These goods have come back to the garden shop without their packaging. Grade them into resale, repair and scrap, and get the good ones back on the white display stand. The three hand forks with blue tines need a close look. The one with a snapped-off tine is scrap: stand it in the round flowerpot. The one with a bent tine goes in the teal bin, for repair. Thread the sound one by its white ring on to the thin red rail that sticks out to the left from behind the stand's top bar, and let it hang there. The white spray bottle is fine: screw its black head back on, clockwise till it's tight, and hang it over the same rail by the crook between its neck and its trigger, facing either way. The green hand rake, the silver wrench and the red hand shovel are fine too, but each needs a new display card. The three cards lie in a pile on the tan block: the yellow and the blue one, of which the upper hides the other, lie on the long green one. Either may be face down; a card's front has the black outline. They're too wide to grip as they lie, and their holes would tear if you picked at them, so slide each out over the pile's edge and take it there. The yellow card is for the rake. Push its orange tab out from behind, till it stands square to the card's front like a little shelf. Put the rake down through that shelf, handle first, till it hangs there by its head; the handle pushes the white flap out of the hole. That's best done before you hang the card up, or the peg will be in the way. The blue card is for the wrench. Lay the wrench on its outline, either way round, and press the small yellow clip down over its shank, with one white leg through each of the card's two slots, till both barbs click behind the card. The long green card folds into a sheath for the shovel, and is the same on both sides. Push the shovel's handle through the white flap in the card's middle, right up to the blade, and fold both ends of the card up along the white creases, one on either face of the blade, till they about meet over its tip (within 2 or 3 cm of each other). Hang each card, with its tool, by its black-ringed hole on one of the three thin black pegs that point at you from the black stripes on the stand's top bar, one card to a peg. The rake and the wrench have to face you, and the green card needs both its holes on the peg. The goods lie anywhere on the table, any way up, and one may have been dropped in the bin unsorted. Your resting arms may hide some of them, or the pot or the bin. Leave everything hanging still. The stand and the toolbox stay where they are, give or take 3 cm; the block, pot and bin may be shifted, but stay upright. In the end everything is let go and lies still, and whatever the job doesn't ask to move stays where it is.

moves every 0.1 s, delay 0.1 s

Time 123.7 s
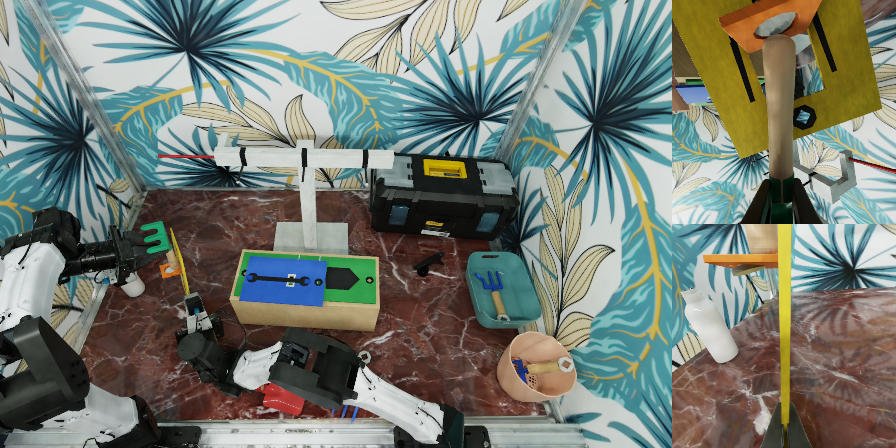C552 R415707346451515586587518546003 L418663363575539554450480584017

R498480502502500509497 L493545487480496507490
R498481502502500509497 L493545487479496507490
R499481502502500509497 L493545486479496507490
R499482502502500509497 L493545486478496507490
R499484502502501509497 L493546485478496506490
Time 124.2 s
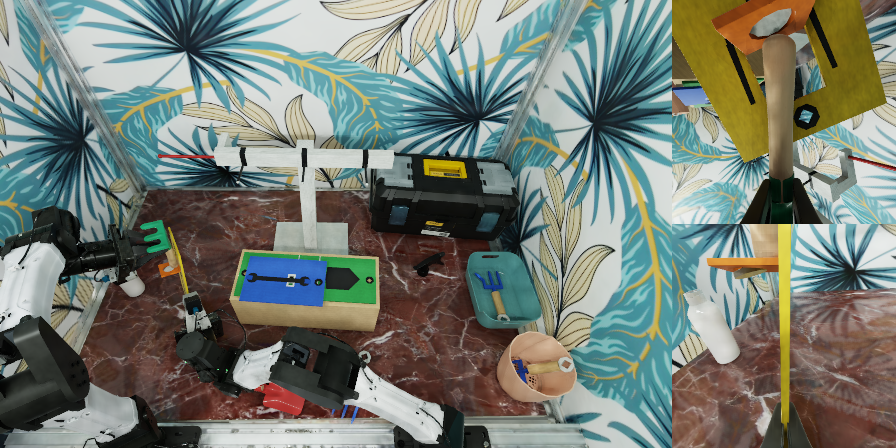C552 R415706345451515586587518547003 L418662364574538555450478584017

R499485502502501509497 L494546484477496506490
R499486502502501509497 L494546484477496506490
R500487502502501508497 L495546483476496505490
R500488502502501508497 L495546483476496505490
R500489502502500508497 L495547483475496505490
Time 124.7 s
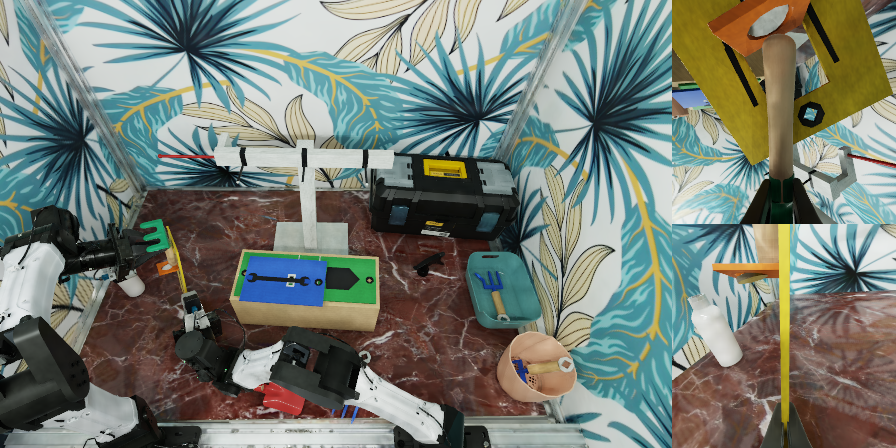C552 R414705345450514585586519547003 L417662364574538556450475583017

R501489502502501508497 L495547482475496505490
R501489502502501508497 L495547482475496505490
R501489502502501508497 L495546482475496505490
R501490502502501508497 L496546482475496505490
R501489502502501508497 L496547482475496505490
R501489502502501508497 L495547482475496505490
R501489502502501508497 L495546482475495505490
R500489502502500508497 L495547482475495505490
R500489502502500508497 L495547482475496505490
R500489502502500508497 L500500500500500500490
R500489502502500508497
R500490502502500507497 L500503499
L498514497495498503490
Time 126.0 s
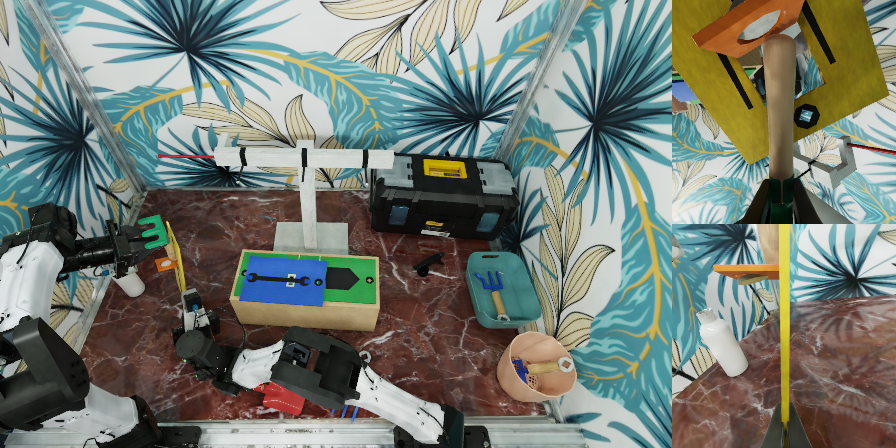C552 R414700346450510586585524547003 L418658365576532556451472583017

R500508499 L496521497491497504490
R501511499 L495524497490497505490
R501512499 L495525496490497505490
R501512499 L495525496490497505490
R501511499 L496519498490497505490
R501511499 L497513500490497505490
R501511499 L498507501490497505490
R501511499 L498501503490497505490
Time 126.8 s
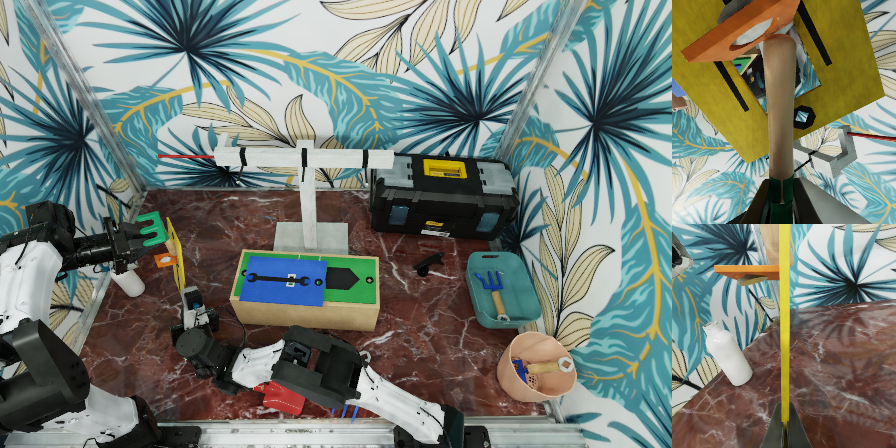C552 R414698346450507586584527547003 L418655365577530557451470582017

R501513499499500496497 L498499504490497505490
R502516499499500495497 L497499504491497504490
R502519499498500493497 L496502503493497504490
R502520499498500493497 L496504502495497503490
R502520499498501493497 L496505502496497503490
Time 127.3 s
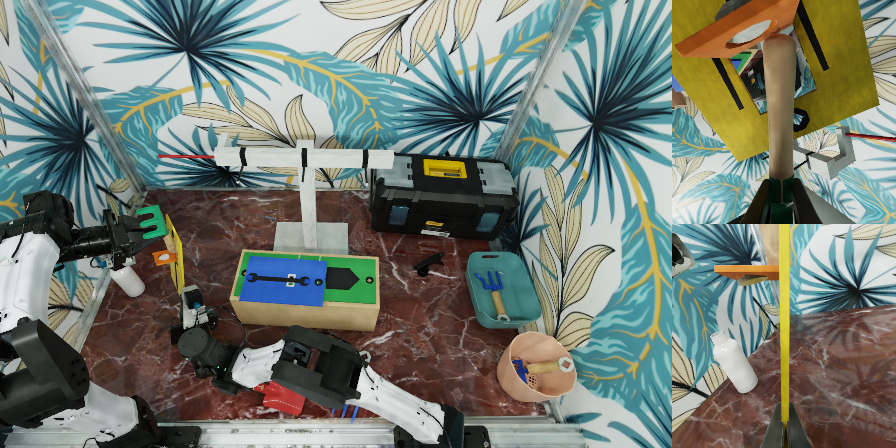C552 R414696346449503586583529548003 L419653366576534555451473583017

R502520500498501493497 L497505502496498503490
R502519500498501493497 L497505501496498503490
R501518499498500494497 L497504501497498503490
R501516499498500495497 L498502501498499502490
R502513500499500496497
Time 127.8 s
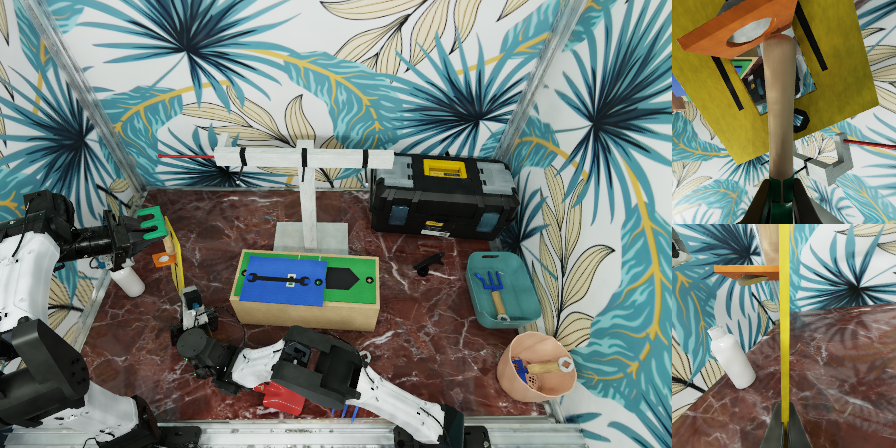C552 R413697346449506586583527548003 L418655366574538556450475583017

R502511501
R502510501 L500497500
R502510501 L501497500
R502510501 L501497500
R502510501 L501497500
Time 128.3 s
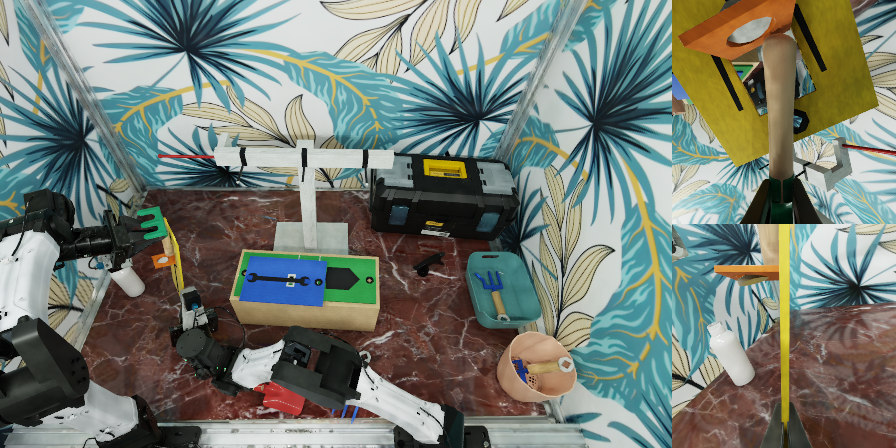C552 R413698345449506586584526548003 L418655367573540555450475583017

R502509501 L501497500
R502509501 L501497500
R502508501 L501497500
R502508501 L501497500
R501507501 L501497501
R501506500 L501497501
R501503500 L501497501
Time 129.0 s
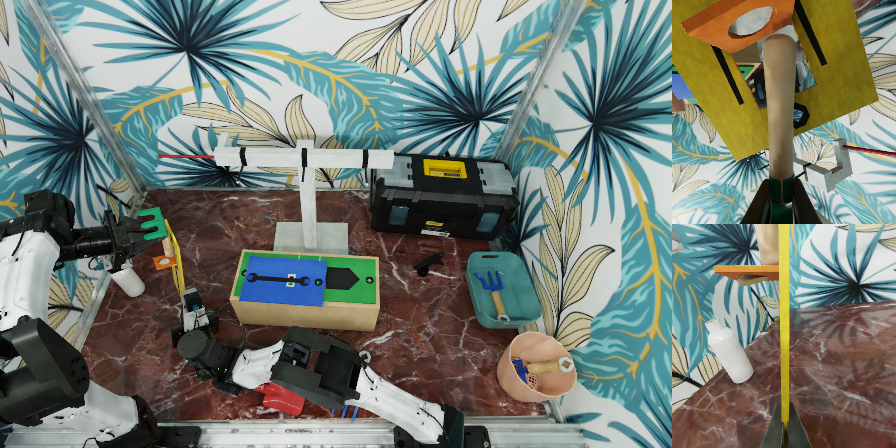C552 R414699345449507586584525548003 L418655366573540555450476583017

R500501500 L501497501
L501497501
L501497500
L501497500
L501497500
L501498500
hold
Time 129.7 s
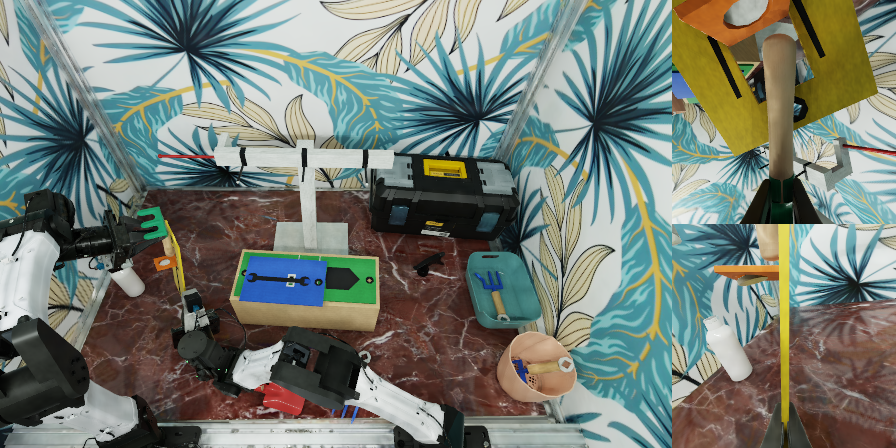C552 R414700345449507586584525548003 L418655367573540555450476583017

hold
hold
L497500502493497499490
L495502506485495498490
L491504509478493498490
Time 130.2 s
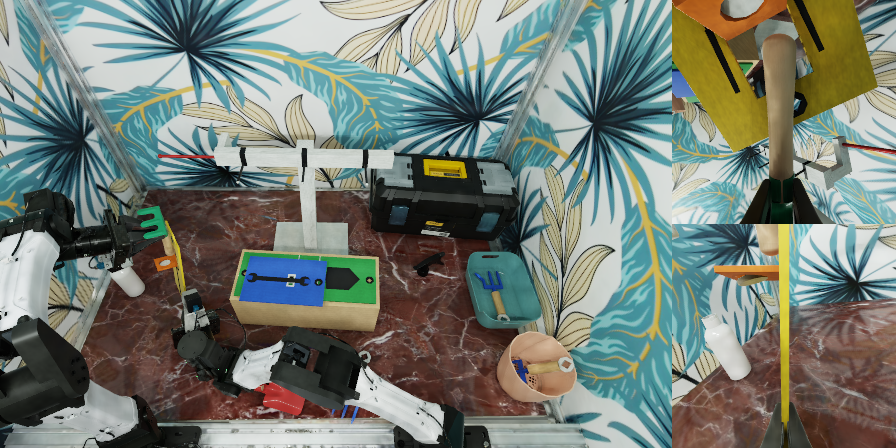C552 R414700345449508586584524548003 L418654367573539555450477583017

R499498500 L490510509473492498490
R499498500 L491514504475493498490
R499498500 L493515500476493499490
R499498500 L493514499477493499490
R499498500 L493513500476493499490
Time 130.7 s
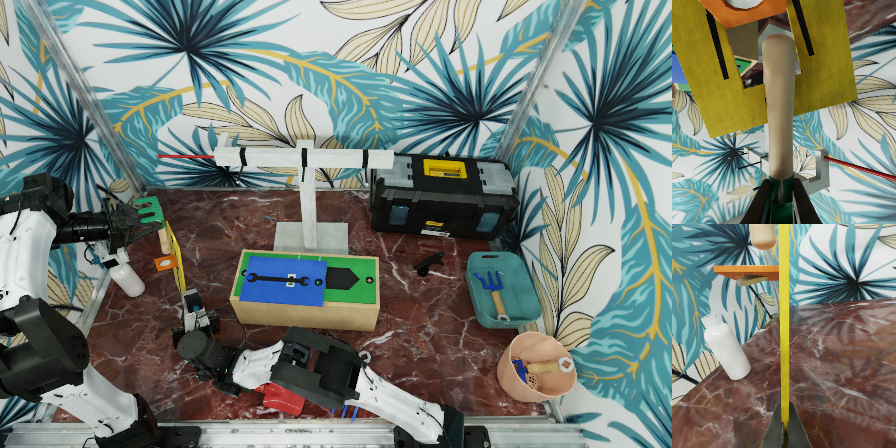C552 R414700345449508586584524548003 L415653372572547551444495583017

R499498500 L493513500480494500490
R499498500 L493514499479494500490
R499498500 L494514498479494500490
L495512498482495500490
L496512496486496500490
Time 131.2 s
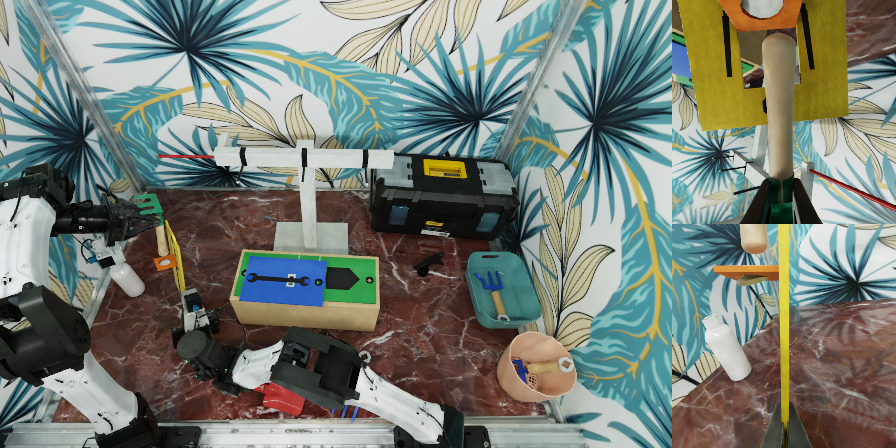C552 R414700345449508586584525548003 L413654374570554547440509579017

L497512494489497500490
L497511495491498501490
L497510495492498501490
L497510496493499501490
L497509497494499501490
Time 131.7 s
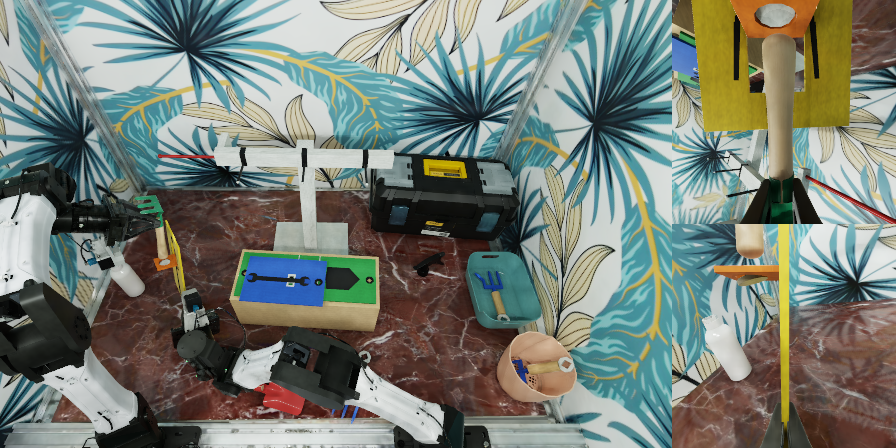C552 R414700345449508586584525548003 L413655374569557545438515577017

L498507498496499501490
L499503499
hold
hold
hold
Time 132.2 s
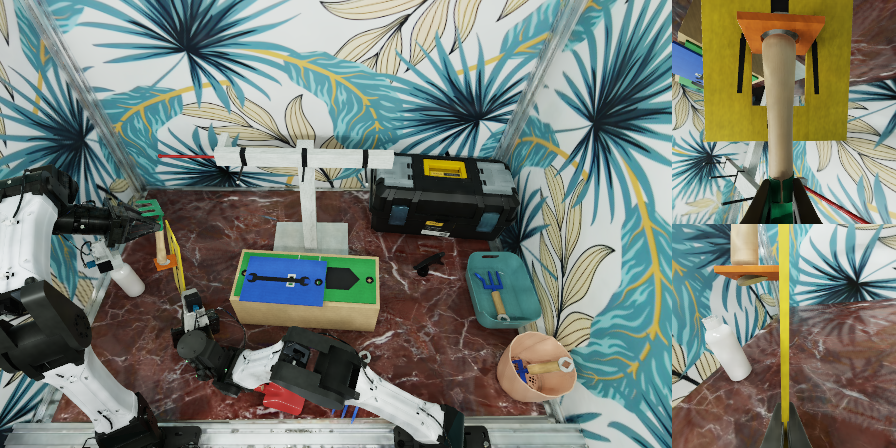C552 R414700345449508586584525548003 L412658373568559542437518576017

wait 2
L500502499499502499490
L499505498497503499490
L498507498496504499490
L498509499497505499490
L499507499498504499490
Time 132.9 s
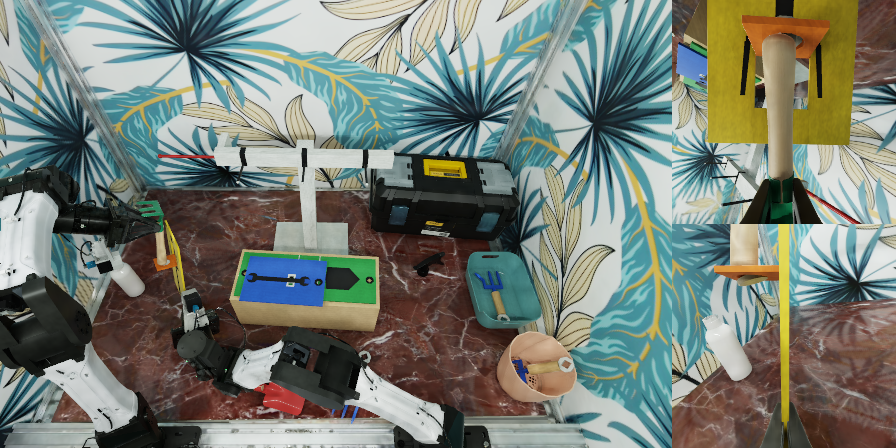C552 R414700345449508585584525548003 L412659373570560540439521576017

L499505498498503500490
R501498501 L499504498
R501498501 L499503498
R501498501 L499503498
R501498500 L499503498
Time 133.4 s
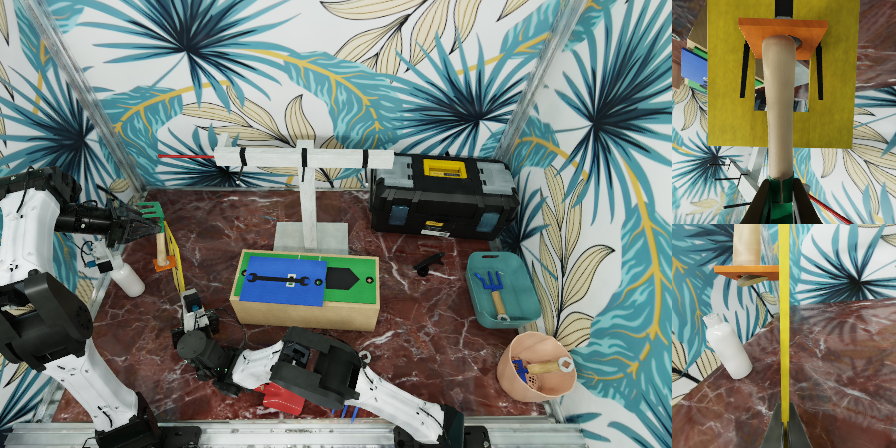C552 R413700345448508585584524549003 L412660373571560538441521578017

R501498500 L499503498
R501498501 L499503498
R501498501 L499502498
R501498501 L499501498
R501498500 L500501498
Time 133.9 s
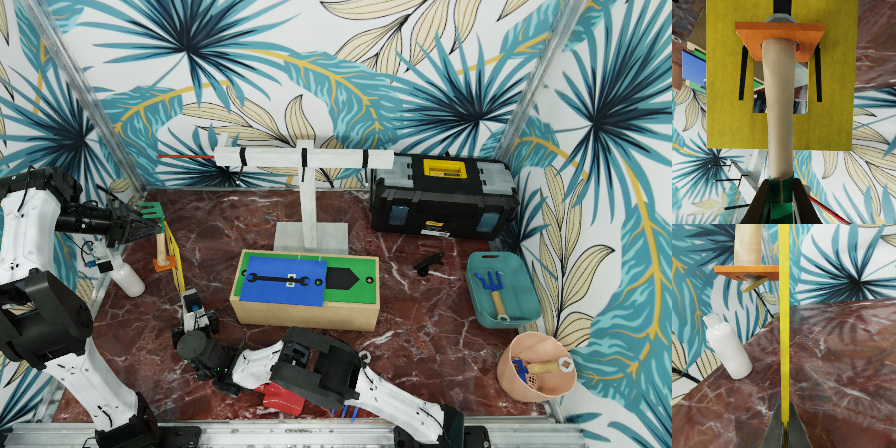C552 R413700345448508585584524549003 L412660373571560537442521578017

R501498500 L500501498
R501498500 L500500497
R501498501 L498505496
R501498501 L496510495498500499490
L496514494
R501498501 L496516494
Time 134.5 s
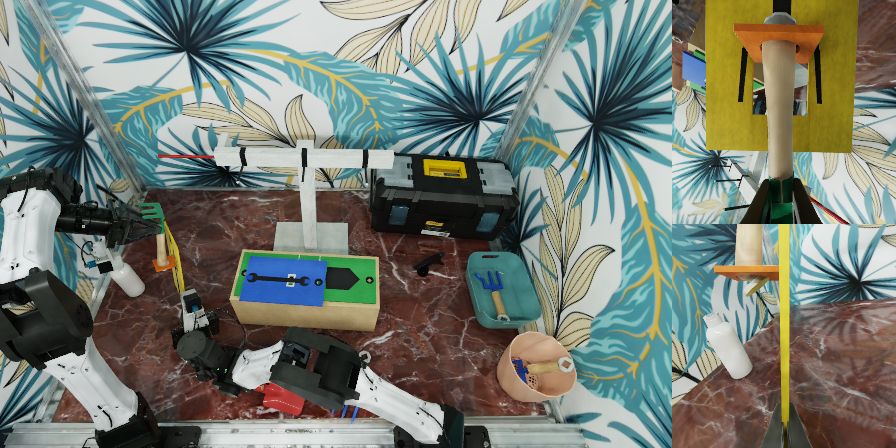C552 R413700345448508585584524549003 L412661373571560536442522578017

L497515495
L497512497
R501503500 L497510498503499500490
R500504500 L497509499505499501490
R500504499 L497512499506499501490
